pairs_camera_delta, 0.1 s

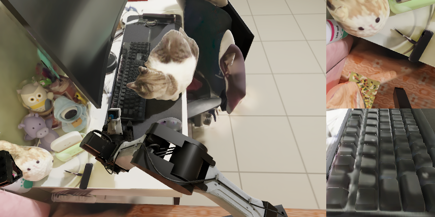R -158 55 781, 4 -57 82, 100 1 -4, 59. L -359 160 474, -2 38 92, 94 -32 15, 36. Camera 695, -5 -54 -84

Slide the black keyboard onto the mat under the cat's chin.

R: position x=+19 y=-18 z=+28 rotation rx=-1.5 ry=+2.3 rz=+1.0 grip=+1 | L: position x=+0 y=+0 z=+0 rotation rx=+0.1 ry=-0.1 rz=+0.0 grip=+1
